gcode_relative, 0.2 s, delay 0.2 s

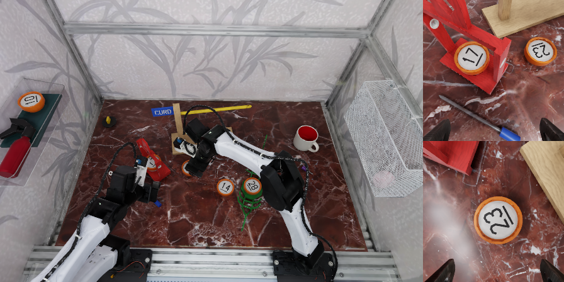R 333 65 86, 12 29 -95, 91 -42 -1, 87. L 239 237 123, 69 -18 -70, -26 -97 0, 87. Camera -146 6 945, 57 0 -82, 2 -100 1

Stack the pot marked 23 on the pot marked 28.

T1 G91 G1 X0.3 Y1.5 Z0.0 A0.0 B0.0 C0.0 S88.2
T2 G91 G1 X0.7 Y0.1 Z1.7 A-0.2 B-0.6 C0.3 S88.5
